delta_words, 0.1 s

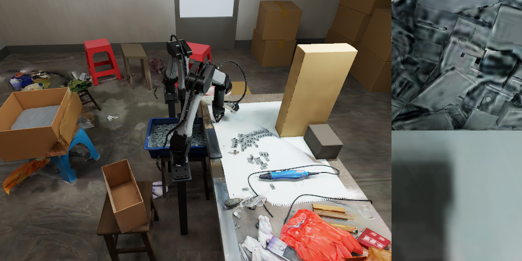R 123 832 1100, -2 100 -2, 2 -2 -100, 45. L -59 961 1184, -1 100 0, -96 -1 -27, 35. Camera 1091, 0 64 77, 100 0 0

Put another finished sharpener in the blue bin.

R right 1 down 19 away 2 tipaway 1 tipright 1 open 1 L right 2 up 36 away 13 tipaway 0 open 1
